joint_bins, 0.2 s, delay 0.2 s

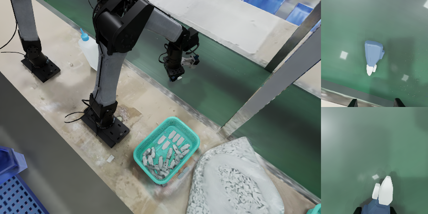R joints -9 117 73 -47 0 23, 351 -283 -3, -1 0 -100, -53 -85 0, 28. L joints -17 115 88 -64 0 -41, 354 119 66, -1 1 -100, 40 -92 -2, 40. Camera -54 -553 645, 34 29 -89, 65 -76 0

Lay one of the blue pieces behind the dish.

128 110 128 108 127 120 42 132 138 132 134 128 131 107
